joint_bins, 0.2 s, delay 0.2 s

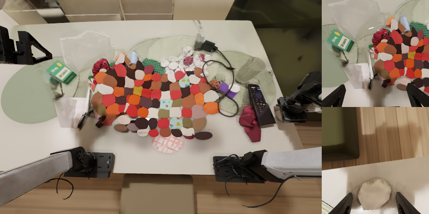R joints -36 100 51 -26 25 55, 224 -565 22, -6 -49 -87, -100 9 2, 66. L joints 13 76 98 -83 6 12, 277 354 318, 50 0 -87, -2 -100 -1, 95. Camera 56 4 557, 34 2 -94, 3 -100 -1

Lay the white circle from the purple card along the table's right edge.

131 117 144 91 130 135 176 128 128 128 128 128 128 255
